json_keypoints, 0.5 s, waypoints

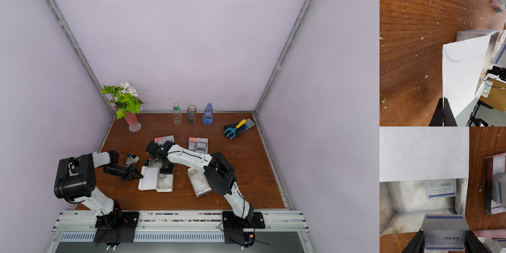R 237 77 91, 14 9 -99, 99 -1 14, 47. L 206 231 48, -1 -77 -64, 1 -64 77, 1. Camera -120 -47 889, 64 0 -77, 0 -100 0
{"right": {"points": [220.3, 66.1, 209.7, 203.2, 77.1, 86.7, 270.0, 76.4, 95.8]}, "left": {"points": [207.5, 322.7, 125.5, 206.4, 224.0, 56.3, 206.1, 237.6, 40.2]}}

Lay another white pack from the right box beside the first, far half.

{"right": {"points": [215.7, 72.3, 209.5, 209.4, 84.8, 87.9, 256.7, 86.2, 95.1]}, "left": {"points": [207.4, 322.7, 125.4, 206.2, 224.5, 55.7, 205.9, 237.4, 40.4]}}
